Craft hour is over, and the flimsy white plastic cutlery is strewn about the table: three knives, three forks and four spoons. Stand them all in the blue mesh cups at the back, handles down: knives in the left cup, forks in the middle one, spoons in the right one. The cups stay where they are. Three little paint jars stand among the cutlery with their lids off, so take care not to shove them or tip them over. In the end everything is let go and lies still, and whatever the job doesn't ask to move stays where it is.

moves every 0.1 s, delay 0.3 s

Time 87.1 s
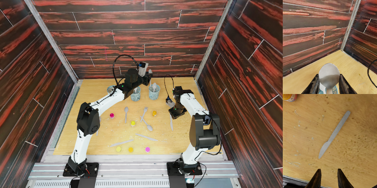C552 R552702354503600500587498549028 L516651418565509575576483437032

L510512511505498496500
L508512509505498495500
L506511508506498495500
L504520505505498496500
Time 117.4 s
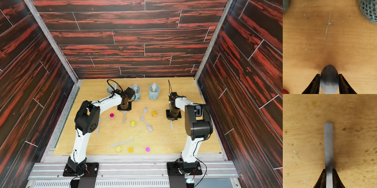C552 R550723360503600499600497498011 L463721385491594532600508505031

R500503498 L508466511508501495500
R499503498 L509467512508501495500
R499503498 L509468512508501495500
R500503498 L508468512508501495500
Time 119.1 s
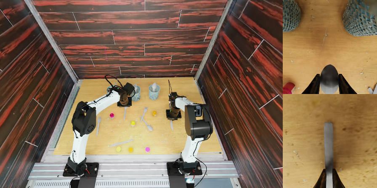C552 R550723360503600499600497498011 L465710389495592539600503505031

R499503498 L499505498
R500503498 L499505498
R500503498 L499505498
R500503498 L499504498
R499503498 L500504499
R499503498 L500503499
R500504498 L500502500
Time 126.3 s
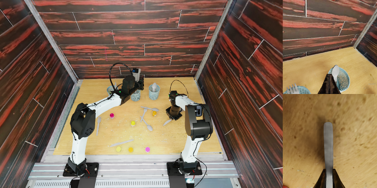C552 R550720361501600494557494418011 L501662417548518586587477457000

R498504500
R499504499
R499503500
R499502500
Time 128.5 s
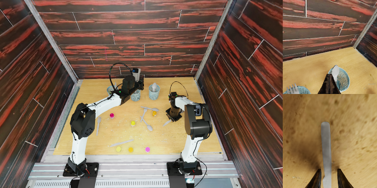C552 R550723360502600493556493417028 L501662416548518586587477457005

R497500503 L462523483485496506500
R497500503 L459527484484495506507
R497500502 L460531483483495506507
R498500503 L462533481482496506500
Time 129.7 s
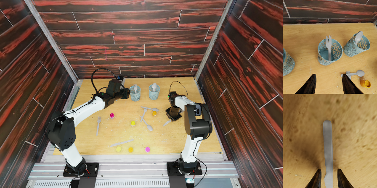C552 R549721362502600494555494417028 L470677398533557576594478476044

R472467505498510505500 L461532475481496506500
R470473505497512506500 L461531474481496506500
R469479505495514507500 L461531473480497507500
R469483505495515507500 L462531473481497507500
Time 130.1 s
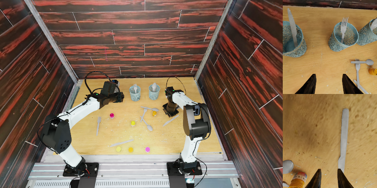C552 R542713366498600497552498415028 L459685391526569567597480484044

R468486509495515507500 L461531472481497507500
R467488512496516508500 L461531470480498507500
R468490514496515508500 L461530470480498507500
R470493513496515508500 L461529470480498507500
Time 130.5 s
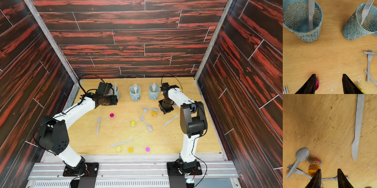C552 R533709370492600495543499410028 L447691385519580557598483492044

R473494514496515508500 L461529469480498507500
R474494515496515507500 L462528468480499506500
R477495514497515507500 L465526470480499506500
R481495512497513507500 L469525472481499506500
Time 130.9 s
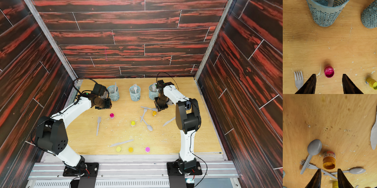C552 R524709376485599494532499405028 L435698378511589545599488499044

R484495510497512507500 L475523475482499505500
R486494511498510506500 L479523477483500505500
R489493509499508505500 L483521481485500504500
R491492508499508505500 L485520483485500504500
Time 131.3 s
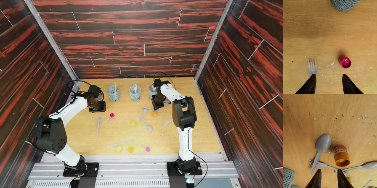C552 R518711381479598493520498402028 L425702372506594533600493504044

R491492507500508505500 L486519485485499504500
R492493508500508505500 L486517487485499504500
R492493508500508505500 L487515489486498504500
R493494509499507505500 L486512490487498505500
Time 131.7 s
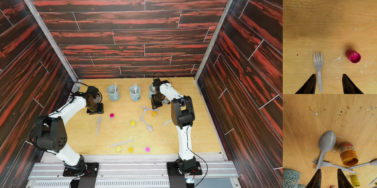C552 R516712383475597493513496401028 L421705368503597525600495505044

R492494509500507505500 L486512489487498505500
R493492508500506504500 L488512490488499504500
R495491505500504503500 L490511491490499503500
R496491504500503503500 L492510492491500503500
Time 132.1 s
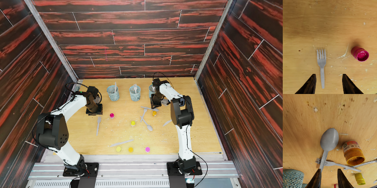C552 R514713385472596494508496400028 L418707366501598517600498507044

R496491503501502503500 L493509494492500503500
R497491502501502502500 L493509495493500503500
R497491502 L493509495493500502500
R498491501 L494508495494500502500
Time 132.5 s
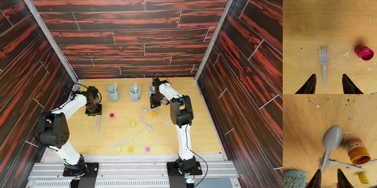C552 R513713386471595494505496400028 L417707365499599514600500508044

R498491501 L496505496496500501500
R499493500 L499501498
R499493500
R500494500
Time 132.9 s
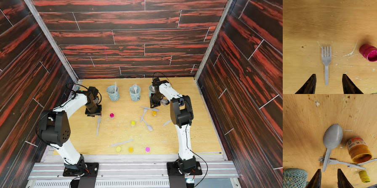C552 R513713387470595495504496400028 L416709364498600509600502508044

R500494500
R500495499
R500496499
R500496500
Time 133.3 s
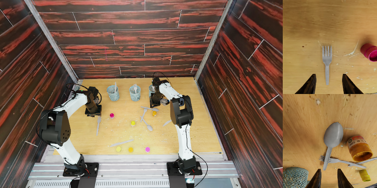C552 R513712387469595495503496400028 L415709363497600508600502508044

R501496500
R501497500
R500499500
hold
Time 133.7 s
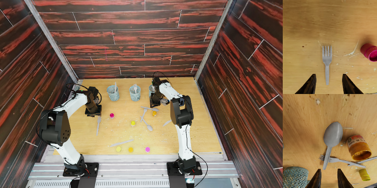C552 R513711387469595495503496400028 L415709363497600508600502508044

hold
hold
R500512500500498500500 L498515499499500500500
R501523500500496500500 L495530499498500501500
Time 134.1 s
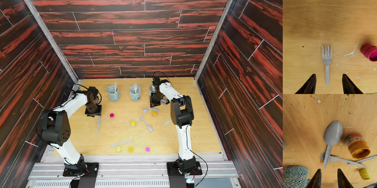C552 R513711387469595496503497400028 L415709363497600508600502508044

R501532499499494500500 L495542498496501501500
R500538499499493500500 L495548497495501501500
R500537500499494500500 L497536499
R501537499498496500500 L499524501
R501535498497497499500 L499515502
R501531498497498499500 L499512501
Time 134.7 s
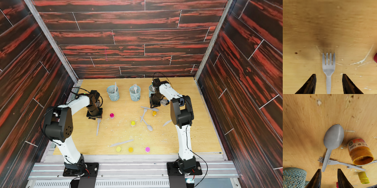C552 R512714387469595496507498400028 L414721362497600503600503507044

R501527498497498499500 L499511498
R501525497496498499500 L498510496
R502524496496498499495 L498508495499500501495
R502524495496498499495 L498507494498500501495
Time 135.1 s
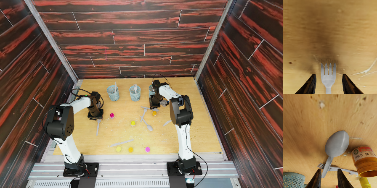C552 R512718387469595496509499400028 L415724364497600505600503507044

R502523496496499499492 L498507493498500501492
R502522495496499499492 L499507493498500500492
R502520495496499499492 L499506494498500500492
R501512496497499500492 L499504496499500500492
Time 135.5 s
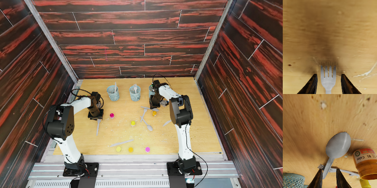C552 R512718387469595496509499400023 L414725364497600506600503507038

R501504499499500500494 L499504496499500500492
R501504499499500500494 L499505495498500500492
R501504499499500499495 L499504495498500500492
R501504499499500499495 L499504495498500500492
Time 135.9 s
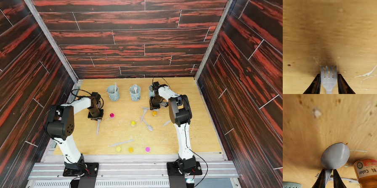C552 R512723386469595494510497401013 L414725364496600505600503507027

R501504499499500499506 L499504495498500500495
R501504499 L499504495498500500495
R500493500 L499493496498500500506
R500482501 L500482497
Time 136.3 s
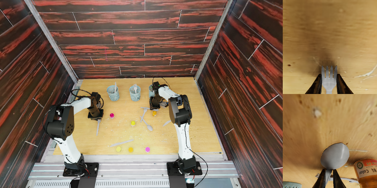C552 R512723386469595494510497401013 L414725364496600506600503507024

R500465502 L500463498
R500447501 L500445501
R500452501 L500450504
R501465498 L500462501
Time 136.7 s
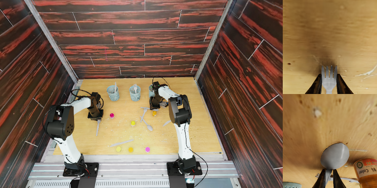C552 R512722386469595492510495401013 L414724363496600503600504507024

R502477495 L500478496
R501479497 L500486497
R500478500503500500500 L500486501
R500478502504500501500 L500486503503500500500
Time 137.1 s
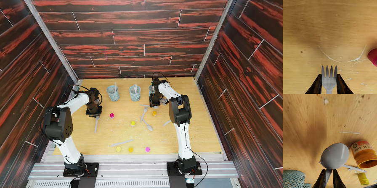C552 R512715387469595491510494401013 L414715364496600503600504507024

R500479503504500501500 L501487504504500499500
R499480504505500501500 L501489505504500499500
R499485504504500501500 L501493503
R500492502 L500498502
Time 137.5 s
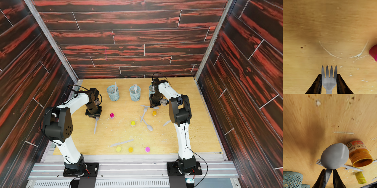C552 R512714386470595489510492401013 L414714362496600501600504507024

hold
R500504500
R500504500
R500504500
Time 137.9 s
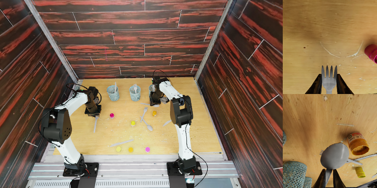C552 R512709387469595493511497401013 L414711364496600505600503507024

R500504500
R500504500
R500503500
R500503500
R500503500
R500503500
R500503500
R500503500
R500503500
R500503500
R500503500
R501493503 L504494502
R502482507 L508487506
R503469512505495499500 L515476513504501500500
R506462513509489497500 L520469518508501499500
R509460511512485495500 L526467519511501499500
R510461512513482493500 L527464520514501498500
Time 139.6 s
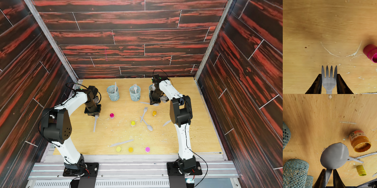C552 R512705390468595495511499401013 L414708365497600506600503507024

R510470510513482492500 L527460523517500498500
R510479508513482491500 L526457525519500498500
R509491502508486492500 L519466522516499498500
R508487505511485492500 L518468523516499498500
